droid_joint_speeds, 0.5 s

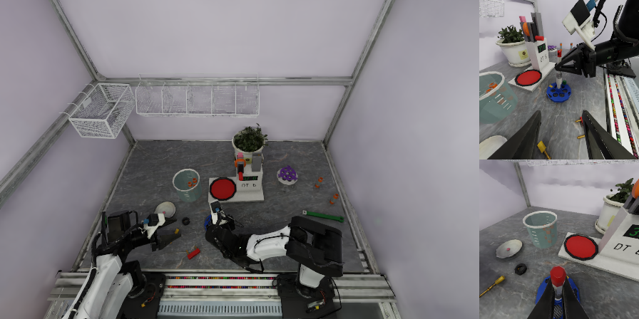R joints 73 94 37 29 46 22, 234 32 127, 87 38 -30, 39 -92 -2, 11. L joints 11 37 11 -23 70 47, 167 173 135, 39 -88 -26, -92 -40 -1, 57. Camera -132 -64 886, 64 0 -77, 0 -100 0

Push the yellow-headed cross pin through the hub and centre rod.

[-0.02, -0.10, -0.13, 0.12, -0.20, -0.14, 1.00, -0.16, 0.37, 0.40, -0.53, -0.40, -0.16, 0.61]
